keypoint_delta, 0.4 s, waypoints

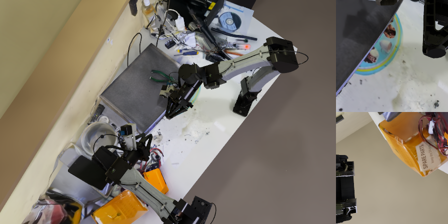R -1 992 293, -60 32 -74, 55 83 -9, 17. L -85 972 205, 47 43 77, 84 -49 -24, 31. Camera 1198, -1 96 30, 100 1 0

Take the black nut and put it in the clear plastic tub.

R500500500503504500498497500 L526491513517488488515500495
